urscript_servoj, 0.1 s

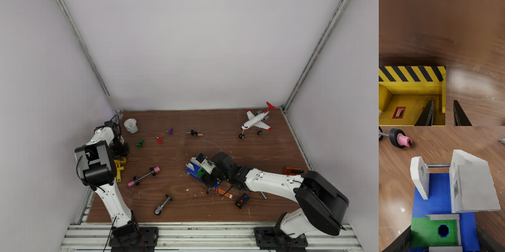R joints 47 88 44 0 -6 -5, 257 2 78, 40 58 -71, 82 -58 -1, 72. L joints 18 117 87 -59 0 3, 364 433 36, 0 0 -100, 27 -96 0, 27. Camera -110 37 879, 64 3 -77, 1 -100 -4
servoj([0.8281, 1.5383, 0.7603, -0.0004, -0.0965, -0.0846]) # right
rq_move(55) # right
servoj([0.3213, 2.0437, 1.5145, -1.0357, 0.0050, 0.0585]) # left
rq_move(181) # left

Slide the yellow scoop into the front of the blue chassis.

rq_move(86) # right
servoj([0.3202, 2.0416, 1.4943, -1.0083, 0.0081, 0.0611]) # left
rq_move(184) # left
